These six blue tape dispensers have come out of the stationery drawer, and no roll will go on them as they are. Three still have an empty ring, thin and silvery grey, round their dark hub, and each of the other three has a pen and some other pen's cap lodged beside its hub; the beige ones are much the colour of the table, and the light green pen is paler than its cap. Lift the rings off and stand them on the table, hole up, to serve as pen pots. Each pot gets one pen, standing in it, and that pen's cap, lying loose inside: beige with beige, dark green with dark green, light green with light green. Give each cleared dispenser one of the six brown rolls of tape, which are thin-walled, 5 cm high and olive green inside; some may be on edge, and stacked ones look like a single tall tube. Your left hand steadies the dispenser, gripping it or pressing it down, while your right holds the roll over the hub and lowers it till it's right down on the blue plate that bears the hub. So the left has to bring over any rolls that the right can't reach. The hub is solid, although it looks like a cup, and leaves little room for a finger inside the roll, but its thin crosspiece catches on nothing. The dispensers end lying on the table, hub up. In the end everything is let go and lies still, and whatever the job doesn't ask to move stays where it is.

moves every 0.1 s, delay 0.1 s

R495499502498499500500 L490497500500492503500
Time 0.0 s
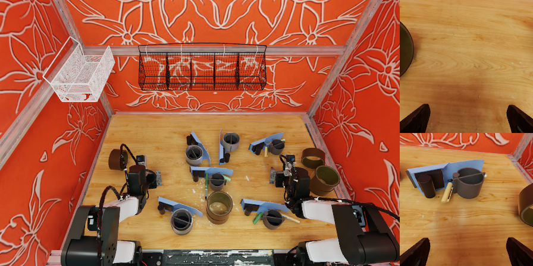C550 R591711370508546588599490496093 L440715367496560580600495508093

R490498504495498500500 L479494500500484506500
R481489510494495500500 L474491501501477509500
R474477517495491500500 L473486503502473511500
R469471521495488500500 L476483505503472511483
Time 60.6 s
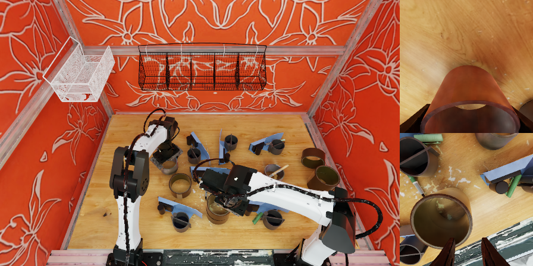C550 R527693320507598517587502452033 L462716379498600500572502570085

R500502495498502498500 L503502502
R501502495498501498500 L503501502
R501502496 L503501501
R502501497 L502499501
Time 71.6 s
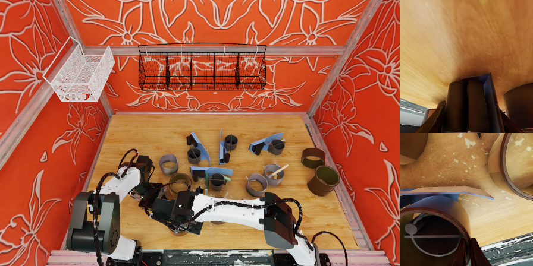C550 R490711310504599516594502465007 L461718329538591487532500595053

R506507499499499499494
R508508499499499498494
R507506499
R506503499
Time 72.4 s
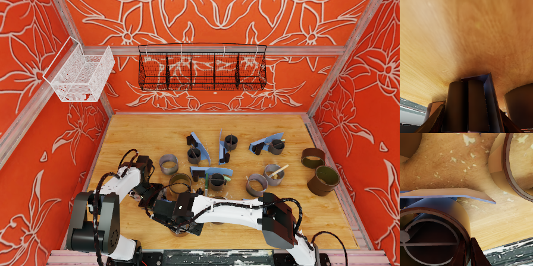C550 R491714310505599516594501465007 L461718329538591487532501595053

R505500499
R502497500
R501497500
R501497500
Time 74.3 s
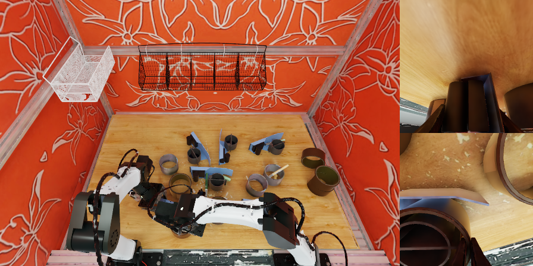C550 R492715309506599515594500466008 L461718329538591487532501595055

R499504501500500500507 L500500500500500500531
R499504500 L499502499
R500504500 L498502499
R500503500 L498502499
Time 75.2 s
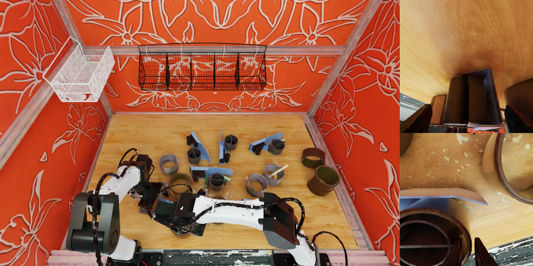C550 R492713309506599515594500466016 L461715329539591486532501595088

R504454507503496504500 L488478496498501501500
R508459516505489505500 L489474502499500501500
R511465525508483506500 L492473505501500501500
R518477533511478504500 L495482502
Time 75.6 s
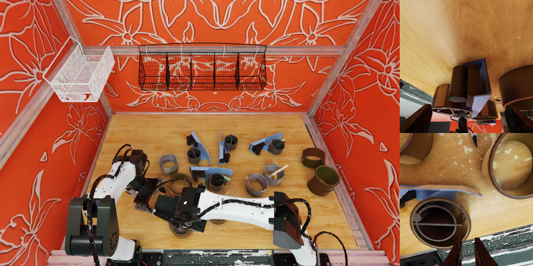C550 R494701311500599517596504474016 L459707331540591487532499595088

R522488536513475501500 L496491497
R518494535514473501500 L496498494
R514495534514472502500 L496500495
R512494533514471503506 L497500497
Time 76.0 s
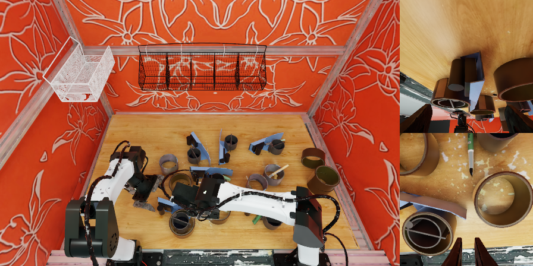C550 R504701320497597524600504497016 L459705331540591487532500595088

R510492532514471503506 L497501498
R508491531515472503509 L497501499
R507491530515472503506 L497500499
R508492530515472503507 L498500499
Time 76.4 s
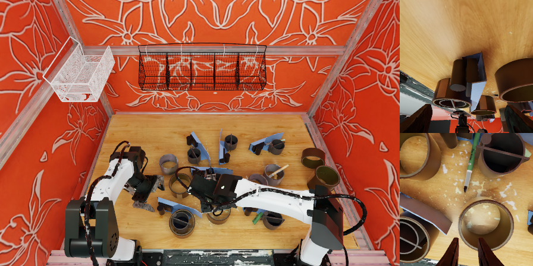C550 R511701327489595530597503524027 L458705330539591487532500595088

R508492530515472503500
R507492529514471503500
R505491528514470503500
R504492527513470504500
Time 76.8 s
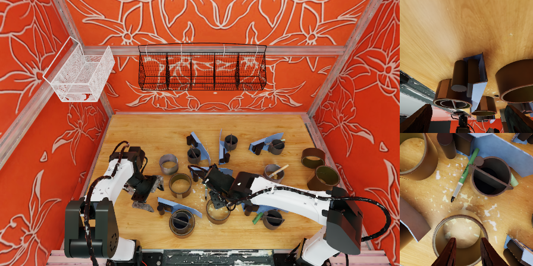C550 R518702334484592534590499544030 L458705330538591487532500595088

R504492526513470504500
R505492526513469504500
R505491526513469504500
R506493528513470504496
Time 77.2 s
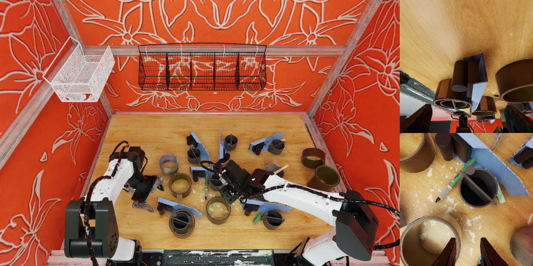C550 R525704341476590536576495565030 L458705330538591487532500595088

R507495529513471504500
R507499529511474503495
R505500527510477503500
R501500524509480504500
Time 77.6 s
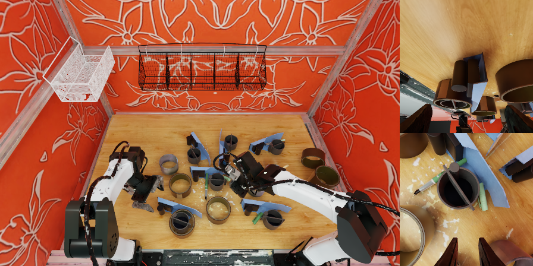C550 R534706350468588535558488581025 L458705330538591487532500595088

R496500517507485504500
R493505514504489503500
R493507512502492503500
R494509512502494503500
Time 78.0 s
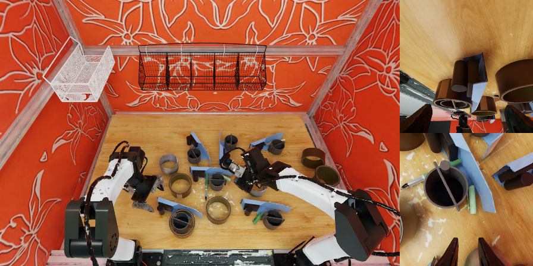C550 R536707354464587534549486586025 L458705330538591487532500595088

R494506513502496503500
R494505512502496503500
R494505512502497503500
R494505512502497504500
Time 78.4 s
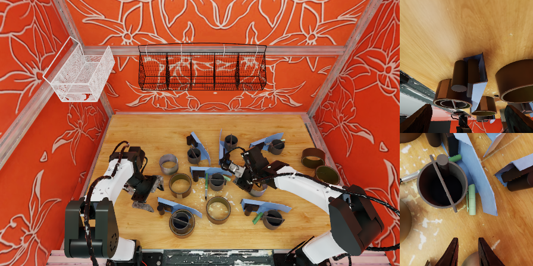C550 R537710355465588533547486587025 L458705330538591487532500595088

R495504512502498504500
R494503510502498504500
R493502508501498503500
R492501506501498503500
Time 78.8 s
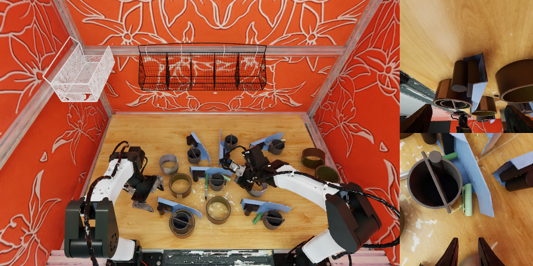C550 R538711357464587533546486588025 L458705330538591487532500595088

R492500506501498503500
R492499506501499504500
R492499506501499504500
R493498506502499503500
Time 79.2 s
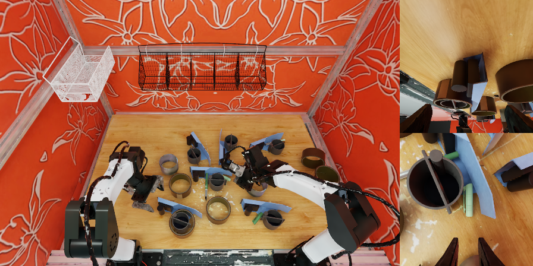C550 R537712357464587532545486588025 L458705330538591487532500595088

R495497505502499503500
R496496504
R498497503
R499498501
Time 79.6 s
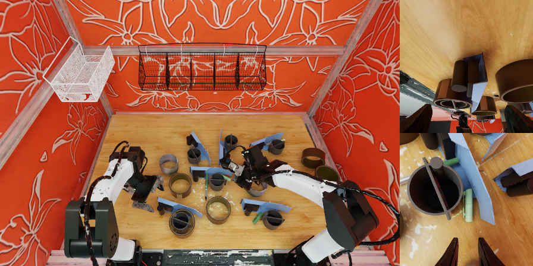C550 R536712358461586533545486588025 L458705330538591487532500595088

hold
hold
R495506506
R490512512502500501500
R488518513
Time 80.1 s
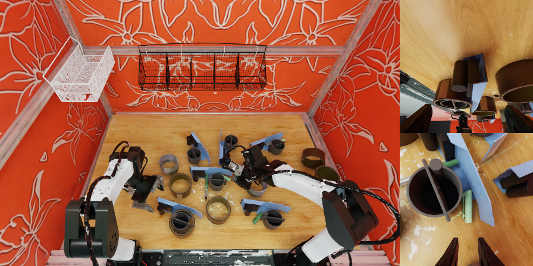C550 R535713359461586533545486588025 L458705330538591487532500595088

R489518512
R490514510
R491513507501500500500
R492513504
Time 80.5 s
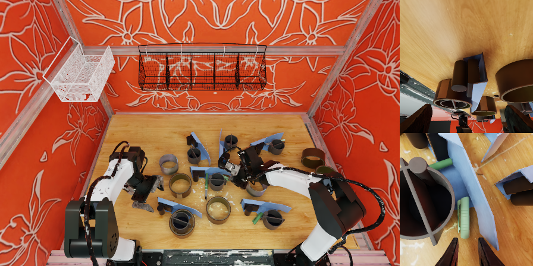C550 R533719363460585534545486588025 L458705330538591487532500595088

R493512502
R493508502
R494506502
R495504501
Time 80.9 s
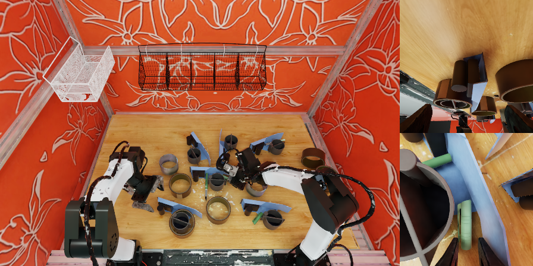C550 R532723363460586533544486589025 L458705330538591487532500595088

R497503500
R498502499
R498502498
R498503498
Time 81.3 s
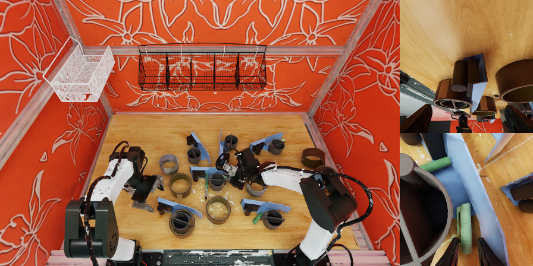C550 R531723364460585534544486589025 L458705330538591487532500595088

R498503498
R499503498499501499475
R501502499499501499475
R502501500499501499485
R502501500499501499485
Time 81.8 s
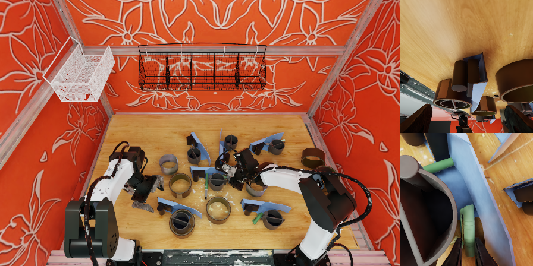C550 R530723363460585533544486589016 L458705330538591487532500595088

R502501500499501499485
R507493496
R512484492
R516476489
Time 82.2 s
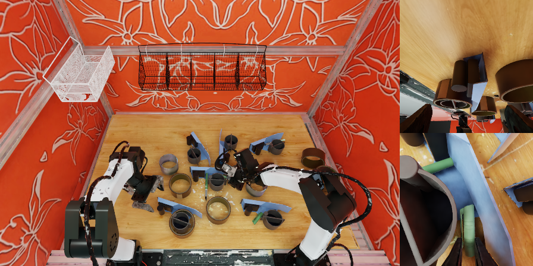C550 R531723363460586533544487589016 L458705330538591487532500595088

R518468488501499500490
R517464489
R516465489
R515471487500498500490
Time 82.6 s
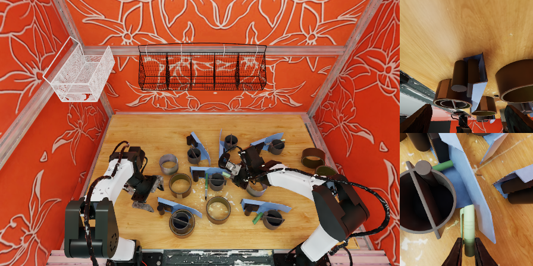C550 R535714361461585535546485588016 L458705330538591487532500595088

R514473487499498499490
R515471487497501499490
R518470487495503497490
R522473487492508495490
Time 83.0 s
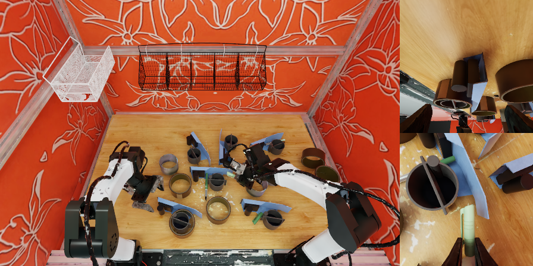C550 R538709358463587533546487588016 L458705330538591487532500595088

R526477485488512492490
R528482484485516490490
R529484483483517489490
R529488483482518488490
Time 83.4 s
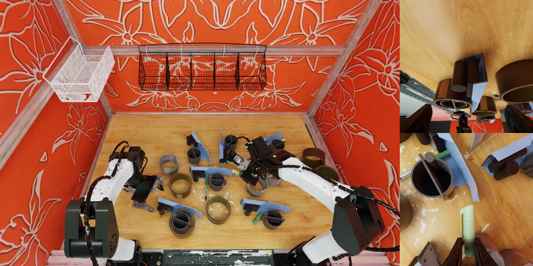C550 R543701356472592529554490583016 L458705330538591487532500595088

R530494482480519487490
R530497480479519486490
R530496479479519486490
R529493480479518487490
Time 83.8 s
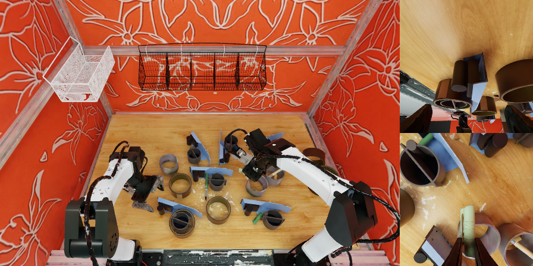C550 R549697355486597518567496574016 L458705330538591487532500595088

R529492480480518487490
R529495481480517487490
R528497481480515488490
R523499482483511490490
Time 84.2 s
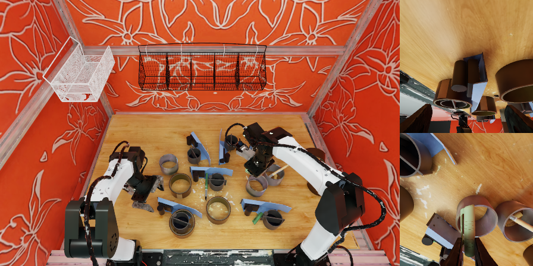C550 R555695353500600502580499560016 L458705330538591487532500595088

R520501484487508493490
R516503485489506494490
R515504487490505495490
R514505490491504495490
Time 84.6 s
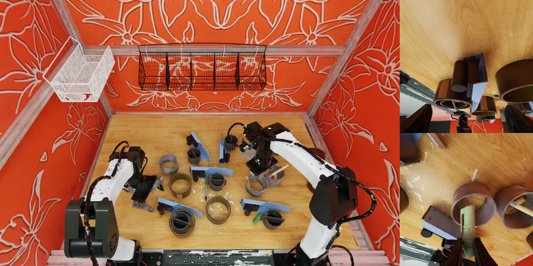C550 R558696352504600494583499555016 L458705330538591487532500595088

R513505491491504496490
R511502492493503497490
R509500492494502498490
R508498491495501498490
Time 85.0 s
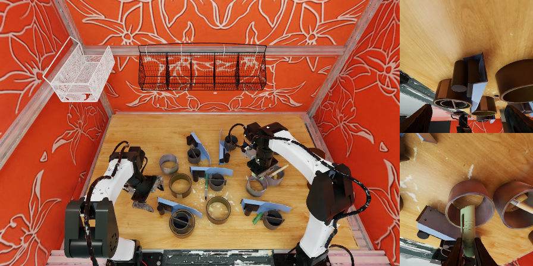C550 R559698352507599490585499552016 L458705330538591487532500595088

R507498491495501498490
R507498491495501498490
R507498491495500498490
R506498492496500499490
R504498494497500499490
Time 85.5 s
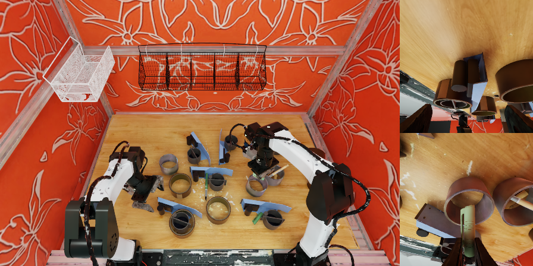C550 R561698351508599488586500551016 L458705330538591487532500595088

R502499496
R500499498
hold
hold
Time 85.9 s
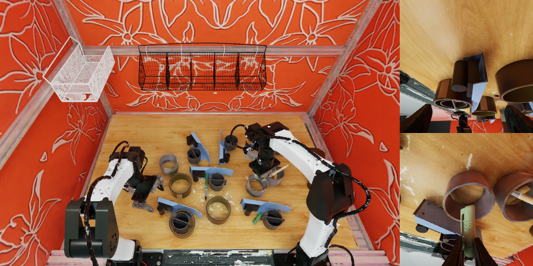C550 R561698350508599486586500551016 L458705330538591487532500595088

hold
R498512505502500501490
R498523509504500501490
R498533508
R499536505501500501490
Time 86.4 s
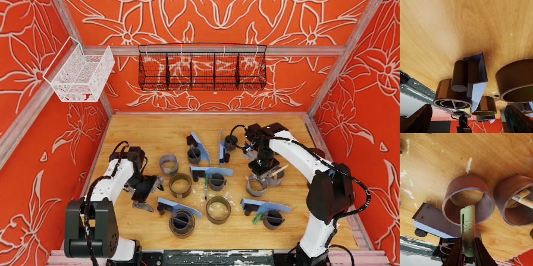C550 R561702351508599487586500551016 L458705330538591487532500595088

R499532505
R499527504
R500523502
R500520501501499500490
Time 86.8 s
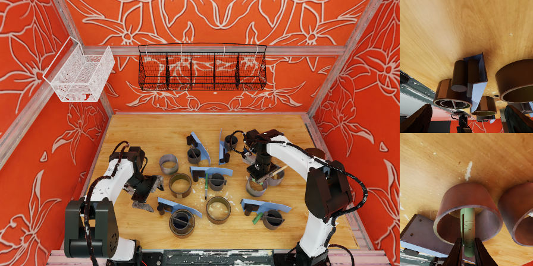C550 R561709351508599487586500550016 L458705330538591487532500595088

R500518501
R500515500
R501515498499499499490
R502514496
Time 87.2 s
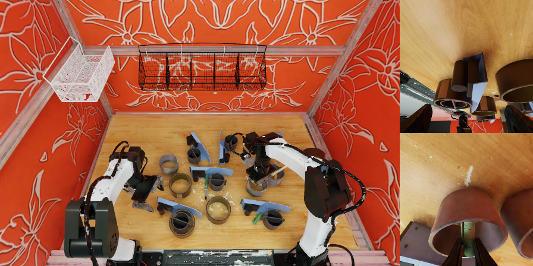C550 R561712352507599488586500550016 L458705330538591487532500595088

R502515495498499499490
R503514495
R502511497
R501508497
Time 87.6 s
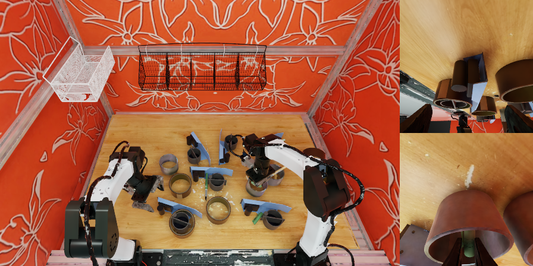C550 R561715351508599487586500550016 L458705330538591487532500595088

R501507497
R502507497
R502507497
R501505497
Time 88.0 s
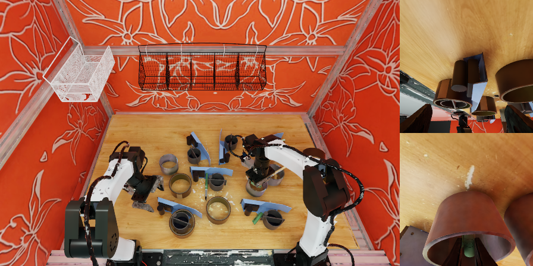C550 R561716351508599487586500551016 L458705330538591487532500595088

R501503498
hold
hold
hold
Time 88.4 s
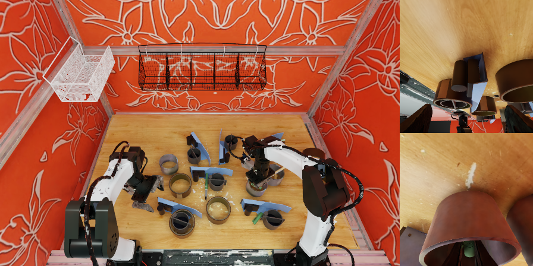C550 R562717350508599486586500551016 L458705330538591487532500595088

hold
R500499500500500500514
R500499500500500500507
R500499500500500500505
hold
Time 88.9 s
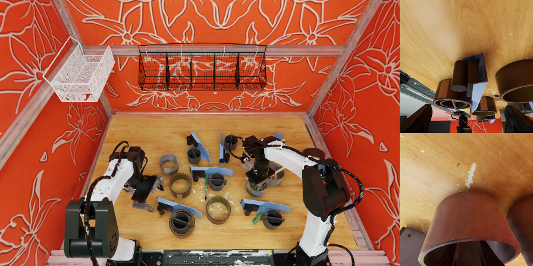C550 R562717350508599486586500551023 L458705330538591487532500595088

hold
hold
hold
R502487497499500500500 L510499501503500501500
R503475494 L520498501506501502500
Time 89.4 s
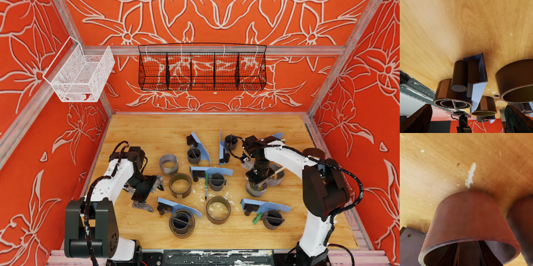C550 R562717350509599486586500551023 L458705330538591487532500595088

R502462495 L530495499512506503500
R500452499503501502500 L534493499516510504500
R503449505505506504500 L534495500518512505500
R507452508505510505500 L533498502518514506500
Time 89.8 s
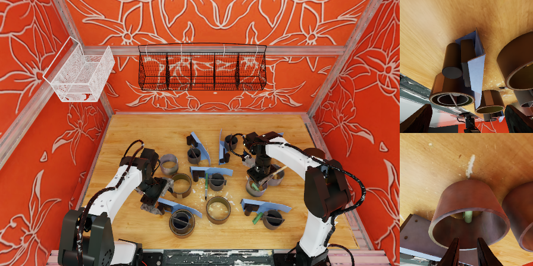C550 R562709350509598485586500551023 L468703327536593491544491590088

R514460515503516506500 L531500503518514507494
R517467521503521506500 L530500504519514507494
R518475524502523507500 L528498506520514507488
R516484526501524508500 L528497507520515506491
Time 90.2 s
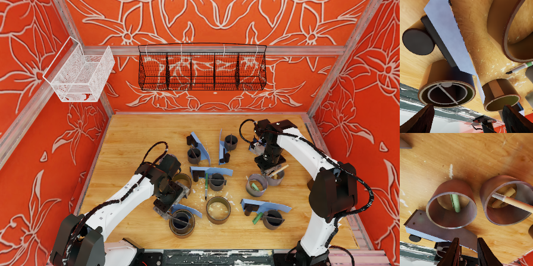C550 R569696358502600491593501536023 L481703322530595499565481574079

R515493525500525508500 L527496508521515506487
R514495525500525509500 L528496508521515505492
R512494526502525509500 L529495509522516505488
R512493527503525509500 L529494510522516505492
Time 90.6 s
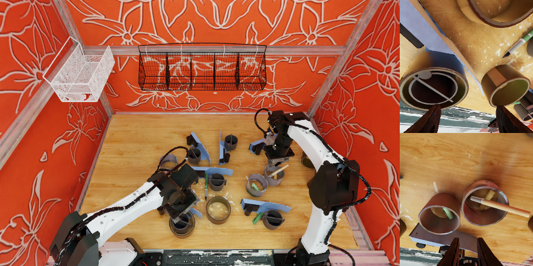C550 R576695366495600492599506512023 L490703319526596508579474555064

R511494528503525509500 L530494510522517505488
R511495528503525510500 L532493511522517504492
R511496528503526510504 L534490513523518503489
R511496528503526510500 L536487514523518502493
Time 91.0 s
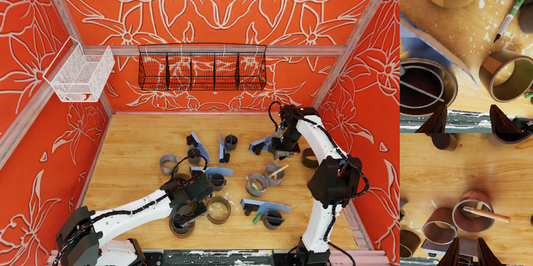C550 R582695372488599495599511491023 L496705316522597515590475536051

R511495530504526510500 L538485513524519502489
R511495532504526510500 L538485512524519502492
R511496532505525510500 L539485511524519502488
R511496533505525509500 L539485511524519502492
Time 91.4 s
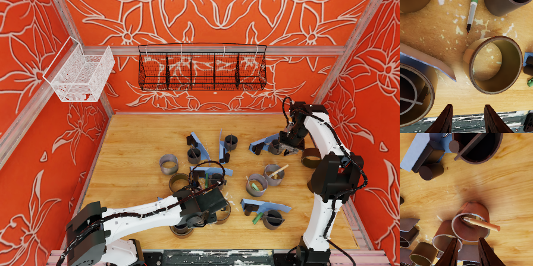C550 R587695379481598500593518468026 L505705314521595525596475511037

R512497533505526509500 L540485511524519501495
R513496535506526509500 L541484510523519501500
R514497535506526510500 L542484510523519500500
R515497536506526510500 L544483509524520500500
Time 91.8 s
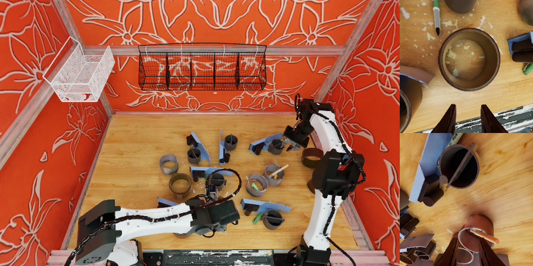C550 R594696387476597507580524444026 L515705312523591535597482482031

R515498537506526510500 L545484507524520500500
R515498538506526509500 L546483506524520500500
R516500538507525509495 L549483506523519499500
R518501540507525509495 L550483506523519499500
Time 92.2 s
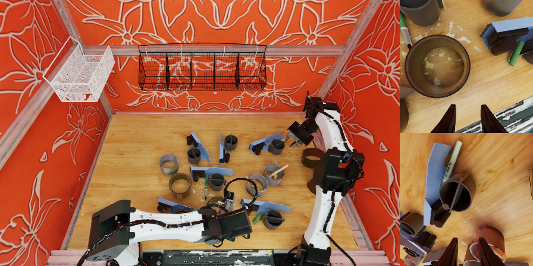C550 R600698396474595515562529427025 L525705309528586543590491458031

R519504541508525509494 L551486504523519499500
R521507543508525508500 L552489502523519499500
R517510540508522508500 L550495503521517499500
R513510537508519507500 L547496505518514498500
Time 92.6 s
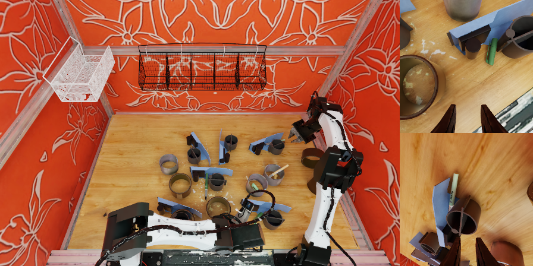C550 R606702403474594522545532416019 L535708307533582547581502441031

R509508533508515506500 L542496508516511497500
R505501528508511504500 L534490508513507495500
R502501524507507504500 L529490510511504494500
R500500521507505503500 L526490511509502494500
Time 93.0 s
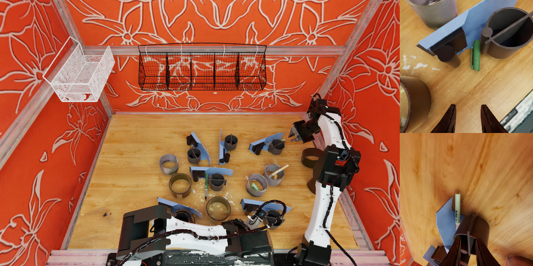C550 R609707408474593527532534412019 L542712306536579550572511431031

R500501519506504503500 L524493512508501494500
R499501517506503502500 L522494511507500494500
R499502516505503502500 L521493511507499494500
R498503515505503502500 L521492511507499494500
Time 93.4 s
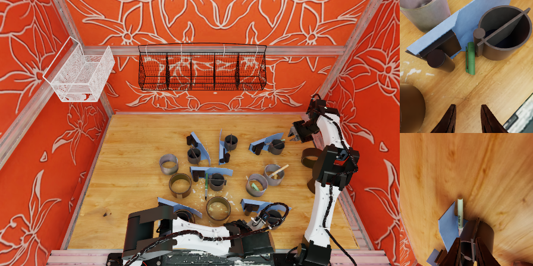C550 R610709411474592529529536411019 L545715306537579550569513429031

R499505514504503502500 L521492512507499494500
R499505513504502502500 L520491513507499494500
R499504512504502502500 L519489512506498493500
R499503511504502502500 L518487512506498493500
